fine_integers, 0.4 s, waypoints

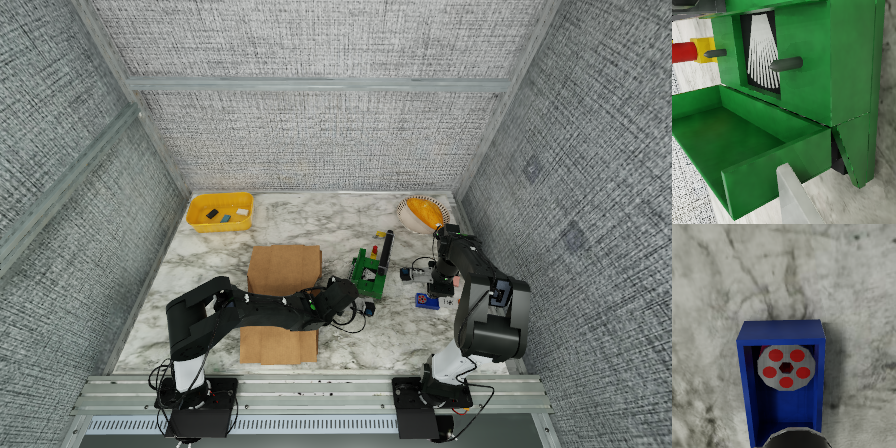R 261 -355 71, -1 -1 -100, 99 -17 -1, 27. L 282 -83 74, 74 -33 -59, -54 24 -81, 0. Camera -125 -52 873, 63 -1 -78, 0 -100 0
26122,-35496,7082,-23976,-20235,222,2710,28160,-8316,7450,-13183,20394,-10318,0

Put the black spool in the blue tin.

25912,-36294,5974,-24098,-20353,-37,1674,28185,-8430,7500,-13183,20407,-10397,0
